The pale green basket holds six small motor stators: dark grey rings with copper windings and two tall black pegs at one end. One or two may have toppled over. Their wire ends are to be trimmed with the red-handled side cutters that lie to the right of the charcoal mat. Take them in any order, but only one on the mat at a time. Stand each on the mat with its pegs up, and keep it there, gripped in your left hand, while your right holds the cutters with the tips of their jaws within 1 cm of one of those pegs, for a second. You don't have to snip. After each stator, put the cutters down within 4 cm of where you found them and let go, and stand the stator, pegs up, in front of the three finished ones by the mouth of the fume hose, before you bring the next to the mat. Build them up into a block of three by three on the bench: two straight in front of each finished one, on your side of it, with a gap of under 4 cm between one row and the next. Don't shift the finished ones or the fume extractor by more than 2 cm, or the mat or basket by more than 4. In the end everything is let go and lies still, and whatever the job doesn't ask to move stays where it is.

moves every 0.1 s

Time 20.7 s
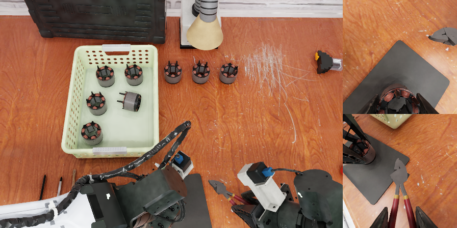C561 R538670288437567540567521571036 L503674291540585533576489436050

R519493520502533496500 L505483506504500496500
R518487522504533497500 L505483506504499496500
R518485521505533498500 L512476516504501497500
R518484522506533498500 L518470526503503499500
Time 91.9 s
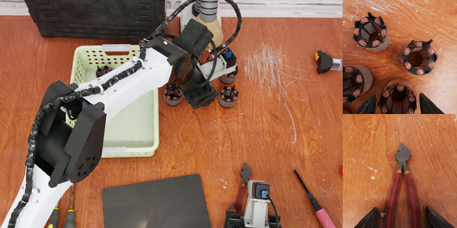C561 R545683288507569572599501489061 L526677360545587520540500408058

R509508496497500497500 L493526494495499504500
R511508496497501496500 L493523493495499504500
R513508495496501495500 L493519492495500504500
R512498496496502495500 L492494492496500503500
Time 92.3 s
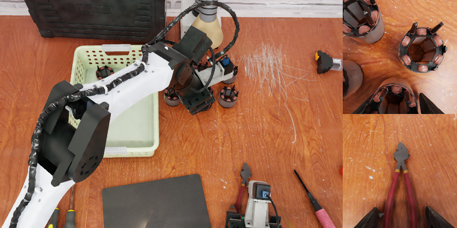C561 R546683288508569572599500489062 L525682359542589517541498409058

R512489496495504494500 L491472492496500503500
R511481496495505495500 L488449491496499503500
R505475498496505498500 L487427492497499501500
R500473501498505501500 L487409499503494498500
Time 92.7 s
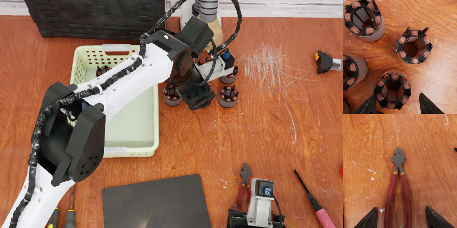C561 R546677287510570570599499487062 L523674357540591514541496409058

R497474503500505503500 L486398504508489496500
R500484502500503501500 L482414503510483495507
R504493501500502499500 L481434502510478495507
R507498501500502497500 L477461496507475497505
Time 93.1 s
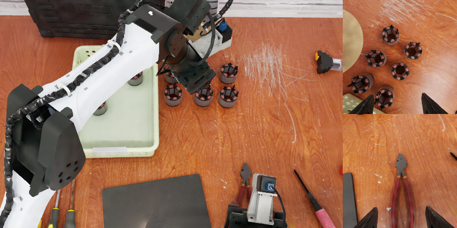C561 R545673287510570570599501485062 L518653357539588526555500416065

R506498501 L477478497507473497500
R505498501 L474485496507470497500
R504498501 L472483494508467497500
R504498501 L469477492510462496500
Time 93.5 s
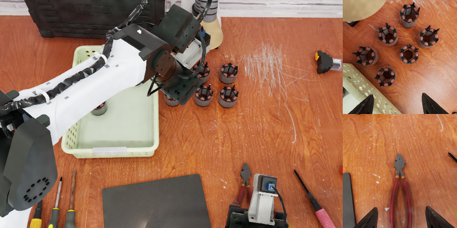C561 R546673287511571570599500484062 L508657352527590534576502435065

R503498502 L465474490511458496500
R502498502 L460477487511456496500
R501498501 L457481485510455497500
L454485485509455499500
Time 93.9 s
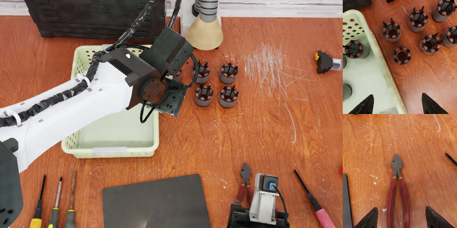C561 R547673288513571570599499483062 L497656345510588546595506469065

L452488486508456501500
L451488492508456501500
L449488495507455501500
L451485502508455501500
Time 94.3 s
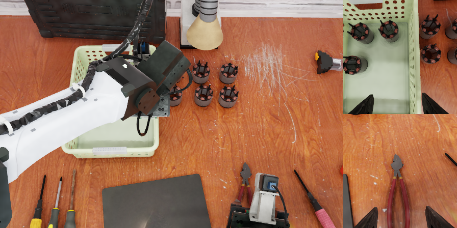C561 R547673288513571570599499483062 L485657341489586549599507510065

L451483506508456501500
L451485510508456502500
L450490512507456503500
L449497509504456504500
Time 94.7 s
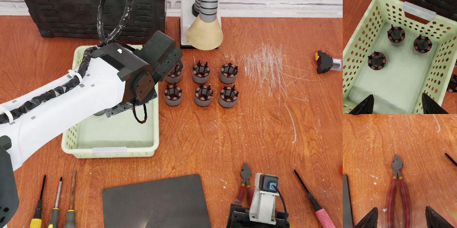C561 R547673288513571570599499483062 L474655345471584546586502550065

L449499505503457505500
L451497505503458505500
L453496505503460505500
L463496506502469504500
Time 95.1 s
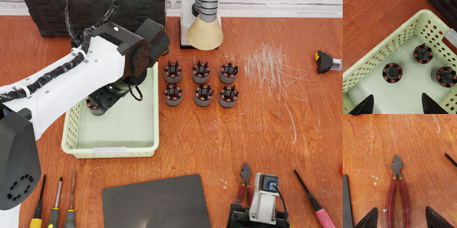C561 R547672288513570570599499483062 L463657350456584532559500581065

L471498506501477504500
L480496501500487504500
L487494497499493505500
L490493494499497505500
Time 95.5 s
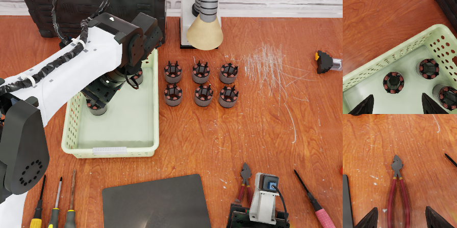C561 R547672288513570570599499483062 L460659352452584527547498588065

L491492495498498505500
L491493495498499505500
L491493495498500505500
L492494496498500505500
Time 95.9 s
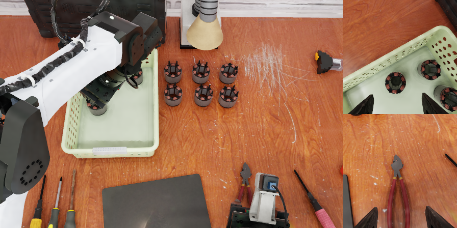C561 R547672288513570570599499483062 L459658351451583526546500589065

L493495497499500504500
L496496499
L497498500
hold
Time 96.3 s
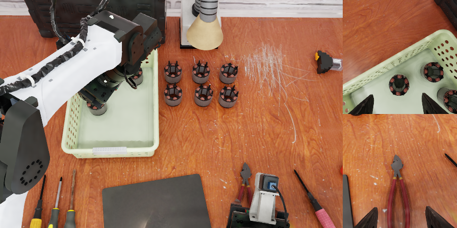C561 R547672288513570570599499483062 L457657351448582525546502589065

hold
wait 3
L498502498500493499500
L494504496499485499500
L494509499499484499500
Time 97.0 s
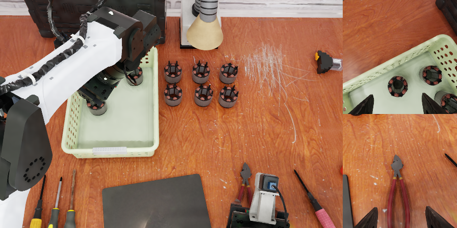C561 R547672288513570570599499483062 L457656352447582523540500592065

L495514500499486500500
L498513496498491500500
L500508495498494500500
L501504495498497499500
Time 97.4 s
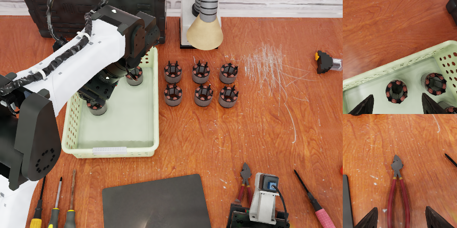C561 R547672288513570570599499483062 L455659353444581518531500595065

L502502496
L502504495
L501504495
L502504496
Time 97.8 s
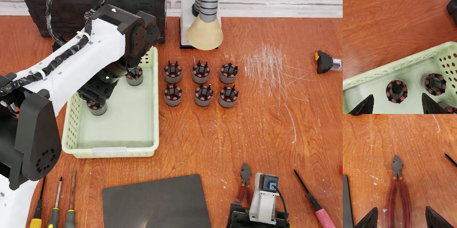C561 R547672288513570570599499483062 L455659353444581518530500595065

L502504496
L502504497
L501503498
L501502499
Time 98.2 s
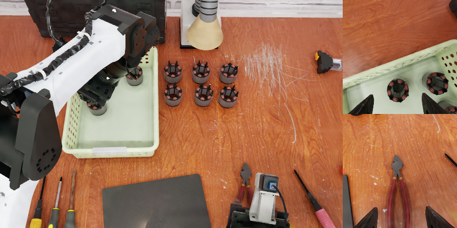C561 R547672288513570570599499483062 L456659352445582516530501596065

hold
hold
hold
R493513501500499503500 L502519504502500500500
R487527501501499506500 L504539508505500498500
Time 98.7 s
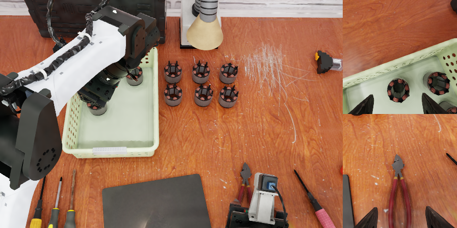C561 R545674288512570570599501483062 L455662351445582516529502596065

R492532500500499504500 L503550506504500499500
R500531499500499501500 L502551507504500499500
R504522498500499499500 L502536506503500499500
R507518498499499497500 L501524504502500499500
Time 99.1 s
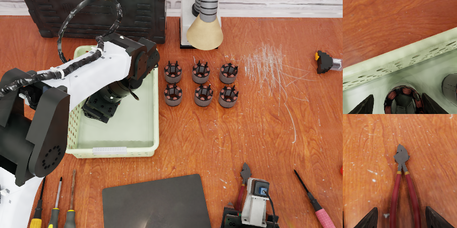C561 R545682288512570570599501483062 L455677350444581513529505595065

R506511499499500498494 L502509505503500499495
R503505499500500499494 L503500507504500499495
R503503499499500499488 L503498506503500499488
R503503499499499499492 L502498506503500499491
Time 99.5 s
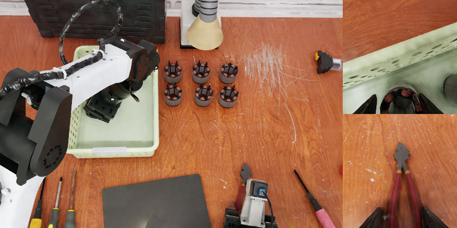C561 R545683288512570570599500483051 L455678350444582514529504596055

R503503499499500499495 L502498505503500499495
R503503498 L501498504
R503503498 L501498504
R503503498 L501498504
R503503499499500499494 L501498503502500499494
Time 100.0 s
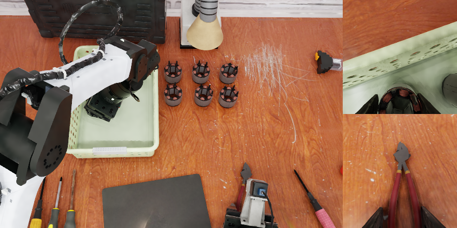C561 R545683288512570571599500483047 L455678351444582515529503596051

R503503499499499499494 L501498503502500500494
R503503499499499499488 L501498502502500500488
R503503498499499499488 L500498501501500500488
R503503498499500499488 L499498501501500500488
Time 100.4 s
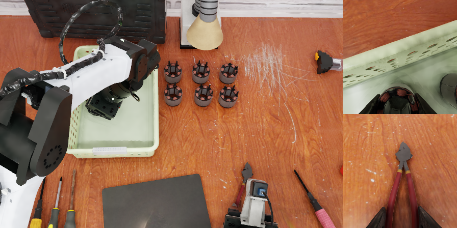C561 R545683288512569571599501483042 L455678351445582515529502596046

R503503498499500499494 L499498501501500500494
R503503498499500499494 L500498501501500500494
R503503498498500499494 L500498501501500500494
R503503498498500499504 L500498501501500500504
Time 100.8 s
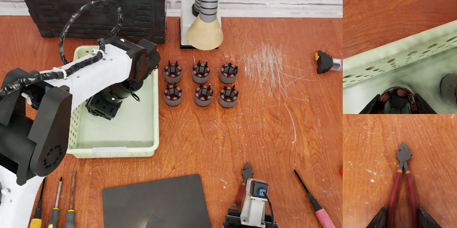C561 R545683288512569571599501483042 L455678351445582515529502596046

R503503498 L500498501
R502503497
R502503497 L500498501
R502503497
R502503498
R502503498
R502503498
R502503497
R502503497
R502503497
R502503498
R504490499500500497500 L497478499500500501500
R506477501501500495500 L495457497499500503500
R504469501501499495500 L498451500500500501500
R498461504502498498500 L502449503502501499500
R494464504502493499500 L499466499
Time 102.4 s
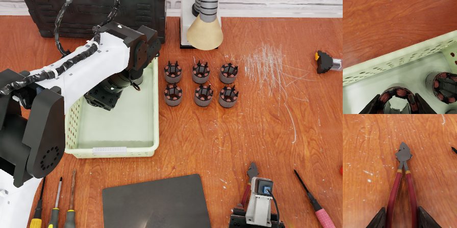C561 R547678287513571570599497484042 L456669353446582518529498596046

R496471504502488499500 L496483494498501502500
R494478503502484499500 L495494492496501503500
R491483504502481501500 L496496493496501503500
R491487504502480501500 L496496494496500502500
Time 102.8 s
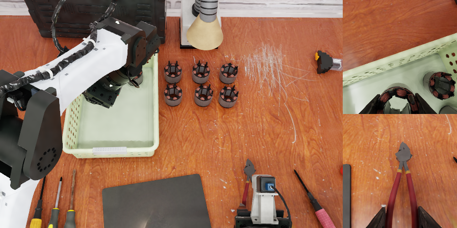C561 R547674287502572569600497499042 L456667353446582518529498596046

R489486505502480502500 L496496494496500502500
R487485504503480502500 L496496495497500502500
R486484504503480503500 L497496495497501502500
R485484503503479503500 L499475495496504502500
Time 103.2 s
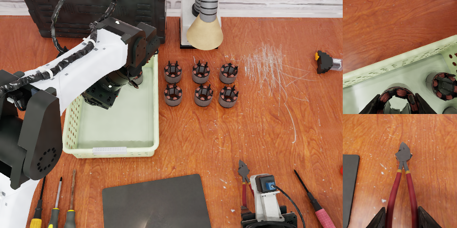C561 R547673286489573567598498518042 L456666352445582516529501596046

R485483503503479504500 L500455494496507503500
R484482503503477504500 L512448491500517502500
R484481502503476504500 L522451485502526501500
R484480502504476505500 L530466477503532500500
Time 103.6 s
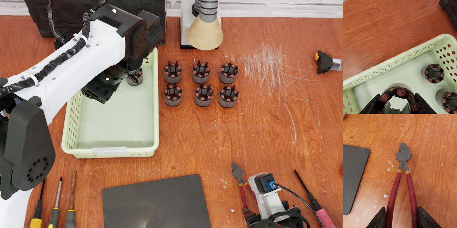C561 R547672286476574563593500536042 L459653348448582524543501590046

R483479501504476505500 L535481479504534499500
R483478502505477505500 L537494479504536498500
R483476502505478506500 L539501479504538498500
R483473503507479507500 L543500475504541497500
